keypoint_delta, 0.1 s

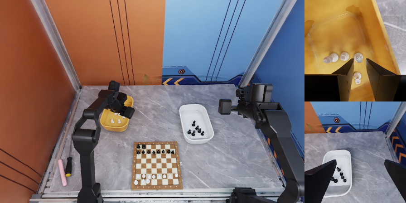R 361 580 480, 0 62 78, 100 1 -1, 86. L -181 821 611, 16 94 30, 90 -1 -44, 20. Camera 878, 0 76 65, 100 0 0

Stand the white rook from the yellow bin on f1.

R500500500499500500499500500 L489499476501501498492501500
